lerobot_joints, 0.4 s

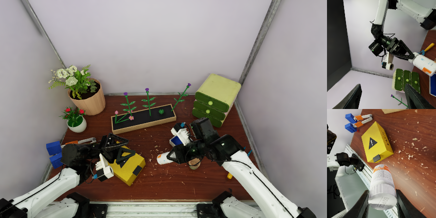R joints 31 60 61 -55 -32 15, 171 -95 234, 11 70 -70, 49 -66 -58, 40. L joints -22 57 22 65 65 57, 164 70 318, -1 -98 19, -11 -19 -98, 68. Camera -113 -69 877, 64 2 -77, 0 -100 -2
{"right_j1.pos": 30.8, "right_j2.pos": 59.6, "right_j3.pos": 61.5, "right_j4.pos": -55.4, "right_j5.pos": -32.5, "right_j6.pos": 15.1, "right_grip.pos": 46, "left_j1.pos": -22.3, "left_j2.pos": 57.4, "left_j3.pos": 22.4, "left_j4.pos": 64.7, "left_j5.pos": 65.1, "left_j6.pos": 57.3, "left_grip.pos": 77}

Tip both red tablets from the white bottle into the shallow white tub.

{"right_j1.pos": 28.9, "right_j2.pos": 55.4, "right_j3.pos": 58.9, "right_j4.pos": -36.9, "right_j5.pos": -49.8, "right_j6.pos": 15.9, "right_grip.pos": 33, "left_j1.pos": -22.3, "left_j2.pos": 57.4, "left_j3.pos": 22.4, "left_j4.pos": 64.7, "left_j5.pos": 65.1, "left_j6.pos": 57.3, "left_grip.pos": 77}
